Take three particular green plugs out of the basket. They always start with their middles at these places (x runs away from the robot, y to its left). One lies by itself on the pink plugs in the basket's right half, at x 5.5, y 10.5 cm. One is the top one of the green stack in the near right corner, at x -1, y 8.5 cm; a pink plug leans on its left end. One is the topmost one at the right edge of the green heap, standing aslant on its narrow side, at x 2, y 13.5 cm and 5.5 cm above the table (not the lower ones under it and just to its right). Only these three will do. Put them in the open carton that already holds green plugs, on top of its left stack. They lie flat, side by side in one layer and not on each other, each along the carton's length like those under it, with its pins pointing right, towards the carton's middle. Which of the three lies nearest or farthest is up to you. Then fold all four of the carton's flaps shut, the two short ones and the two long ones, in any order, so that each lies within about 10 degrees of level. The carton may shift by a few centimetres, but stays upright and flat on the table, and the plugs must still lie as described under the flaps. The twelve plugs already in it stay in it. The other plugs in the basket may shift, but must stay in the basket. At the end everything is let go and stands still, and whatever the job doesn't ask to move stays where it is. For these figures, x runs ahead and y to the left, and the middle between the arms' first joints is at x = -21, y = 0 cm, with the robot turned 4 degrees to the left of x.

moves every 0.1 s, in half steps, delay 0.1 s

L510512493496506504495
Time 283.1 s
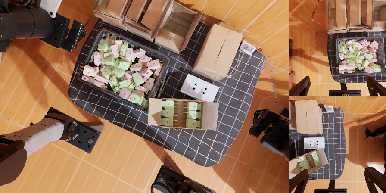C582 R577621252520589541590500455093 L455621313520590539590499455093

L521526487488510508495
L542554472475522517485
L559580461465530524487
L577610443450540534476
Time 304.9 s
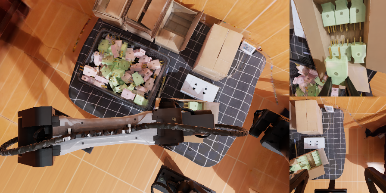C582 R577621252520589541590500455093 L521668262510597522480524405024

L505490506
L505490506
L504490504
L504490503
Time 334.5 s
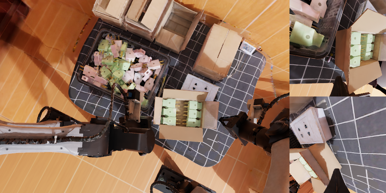C582 R566680254455583532560555441000 L506674255551582525586448495000

hold
hold
hold
R487494502 L511498504
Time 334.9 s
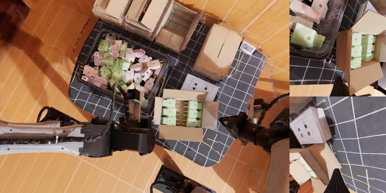C582 R566680254455583532560555441000 L506675255551582526586449495000

R473490505501498502500 L521498507
R462474505 L538490512
R458462505499500503500 L553478516
R450462503 L565468519499502494500
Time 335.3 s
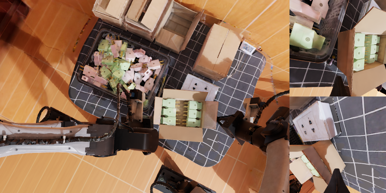C582 R562678254455583532561555443000 L507677256548584527588452494000

R442468500497504504500 L569470517499504494500
R430484499496504504500 L571484507497506495500
R427494501496506504500 L571496498497506495500
R437518505496506504500 L560514495497506495500
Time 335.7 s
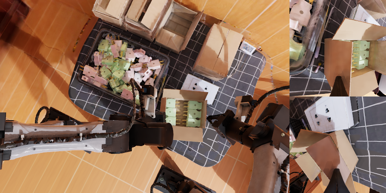C582 R552673255454583532562555444000 L517675259548583528587452494000

R455536509496508502500 L549522495497504495500
R479544511497508499500 L537520497496502493500
R496542513501508497500 L528514497496502493500
R511524517504506496500 L521504498496502493500
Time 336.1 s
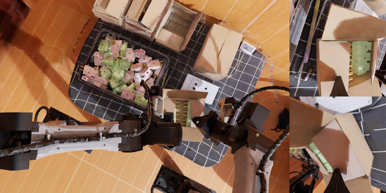C582 R542678254452583529560555442000 L522680259548583528588452494000

R514514515504504496500 L513500498497502495500
R511508512 L508502498
R509508509 L504502498
R507508505 L502504499
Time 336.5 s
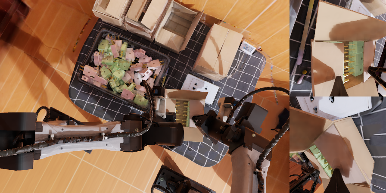C582 R543680255454583532560556442000 L524679259550582528586450494000

R506508504 L502504499
R505508502 L501504497
R504506500 L500504496
R504502500 L499504498
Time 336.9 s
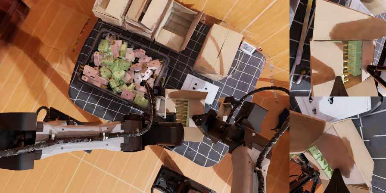C582 R543680255454583532559555442000 L524679258550582527586450494000

hold
hold
hold
hold
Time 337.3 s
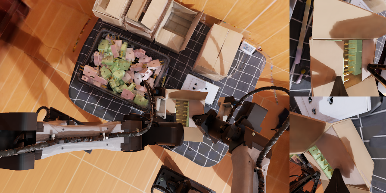C582 R543680256454583532559555442000 L524680258550582526586450493000

hold
hold
hold
R501490506492508497500 L498486496
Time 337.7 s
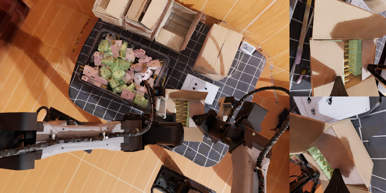C582 R543681255454583531560555441000 L524680258550582526586450493000

R502480513483514497500 L496474491
R504454530468530494500 L493446481503498501500
R505436542455544491500 L492420471504496500500
R506424553436562488500 L493418441507494496500
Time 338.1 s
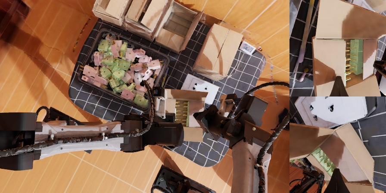C582 R544677259459587528557548433000 L523679257548584526587452493000

R508424552419578485500 L490436422508492494500
R511448557407590484500 L479472410508488498500
R513472556402596482500 L476490412507484501500
R512500541409590483500 L486510431506482499500
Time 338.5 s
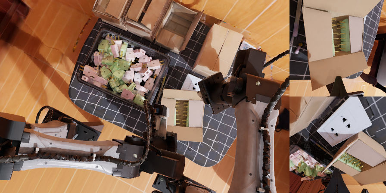C582 R544664277471595510533520408000 L523671242551582526586450489000

R510512524418582483500 L492526448505482497500
R505534488436558488500 L494540483504484496500
R502550468451538491500 L499546503504486494500
R498550456466520495500 L502538513504490494500
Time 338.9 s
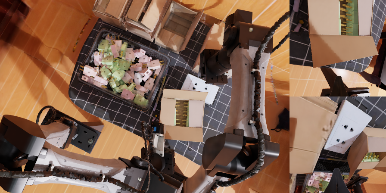C582 R546668288476596488499487401000 L521677233548582530587452491000

R497544463478510496500 L505528511504492494500
R499528467485506496500 L510506520503494492500
R502514468492502497500 L509492531501496493500
R503500461494502496500 L506474539503496496500
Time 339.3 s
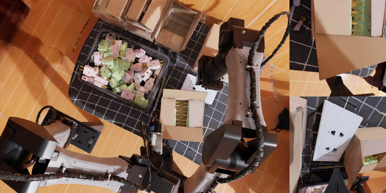C582 R545675283476595479493477403000 L521683234548582531587451493000

R502486454 L504458538
R500468451 L505444536
R499458449 L504436543
R499464440 L505442551
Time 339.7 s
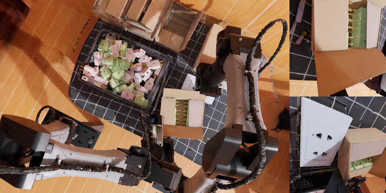C582 R544676277476594477493474404000 L522680241548582532587451495000

R500474433 L506448553
R502494432 L506462557
R503508438 L509470563501506497500
R504520455 L509490554500506496500
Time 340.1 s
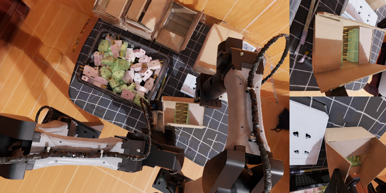C582 R543674268476594477492474404000 L522676251547582533587451496000

R505528470 L510510542500508496500
R508524485 L506522521500508496500
R509518491504498496500 L509522509500508496500
R508504494504498496500 L513512498500506496500
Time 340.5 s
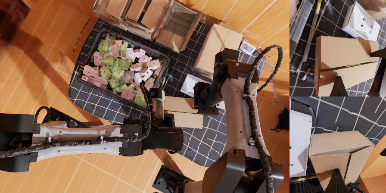C582 R543679264476594476492473404000 L522679259547582533587451495000

R508496494 L512504496
R507496492 L507500496
R507496492 L501502497
R507496492
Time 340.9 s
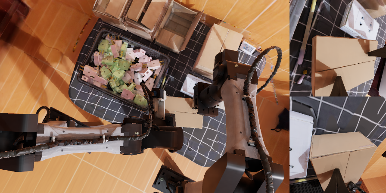C582 R543680264476594477491475404000 L524680258550581532586450494000

R507496492
R507496492
R505496493
R504496494
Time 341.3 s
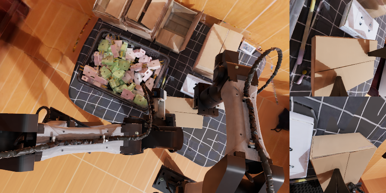C582 R543680264477595478492476403000 L524680258550581532586449494000

R500496496
R498496496
R496496497
R496496497
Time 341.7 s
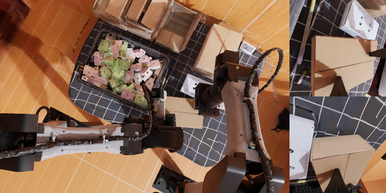C582 R544680263478595478492476403000 L524680258550581532586449494000

R496496497
R496498497
R496498497
hold
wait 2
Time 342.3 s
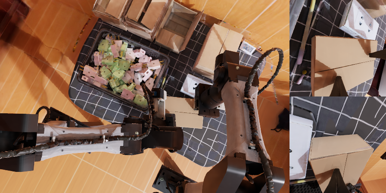C582 R544679263478595477492475403000 L524680258550581532586449494000

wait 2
R502484499 L494486501
R505468497499500503500 L487472502
R520436499499500503514 L475440504501500502514
R532410502501500502510 L466408504500500500510
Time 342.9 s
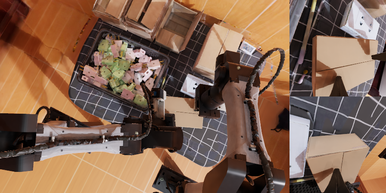C582 R544677262477594477492474404001 L522679258548582532587451494001

R549396500502498499532 L458380505500500496532
R555394490499496498524 L453368508501500493524
R555408486506496495531 L447386511500500496531
R552424483513494491518 L445408512500500500518
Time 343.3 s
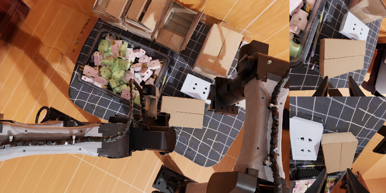C582 R552662266477596484490481402038 L516664259550581532586450494039

R534446474509494491517 L458434510501500502516
R525456478507494492508 L468446507501500502508
R516474487504494494500 L484458504
R510488493 L495464503
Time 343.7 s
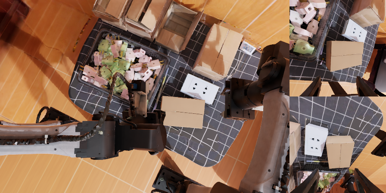C582 R558653264481598492490490401058 L509657260547582532588453494059

R507496492 L501466502500500491500
R506496495 L505466502499500489500
R506496495 L508464503499500489500
R506496495 L510466502499500489500
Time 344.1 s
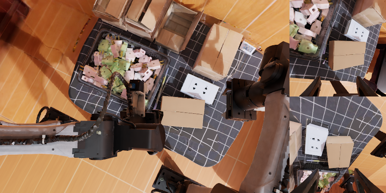C582 R558652264481598492491490401058 L508657260545583532589454494059

R504496496 L510468502499500489500
R504498494 L507478501501500493500
R501500493 L503490501
R498500492
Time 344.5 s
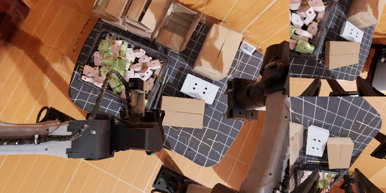C582 R559652264483598492492491401058 L509653261549581532586450494059

R496500493
R496500493
R496502493
R496502493
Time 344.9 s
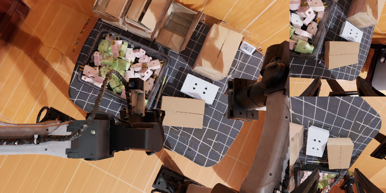C582 R559652264484598492492491401058 L509653261549581532586450494059

R496502493
R496502493
R496502493
R496502493
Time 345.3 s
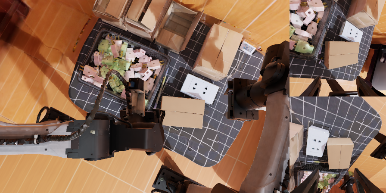C582 R559652264484598492492491401058 L509653261549581532586450494059

R496502493
R496502493
R496500493
R496500493
